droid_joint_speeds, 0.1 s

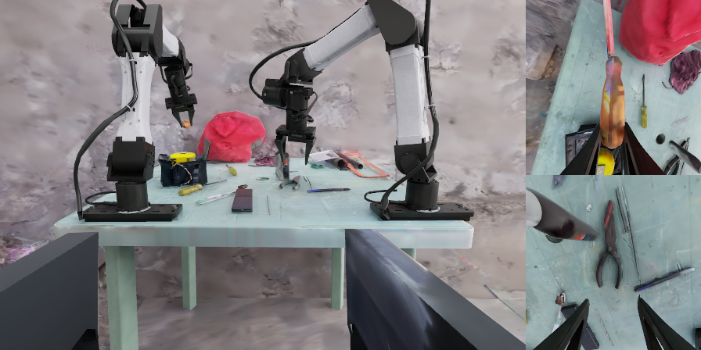R joints 51 100 73 -57 9 68, 231 -61 87, 19 0 -98, -29 -96 -5, 60. L joints -1 108 98 -54 3 -18, 461 295 176, 45 -5 -89, 24 -95 18, 27. Camera -657 30 236, 98 0 -21, 0 -100 0

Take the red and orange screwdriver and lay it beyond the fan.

[0.01, 0.00, 0.05, -0.06, 0.02, -0.02, 0.35, -0.12, 0.55, -0.23, 0.63, -0.14, -0.07, 1.00]
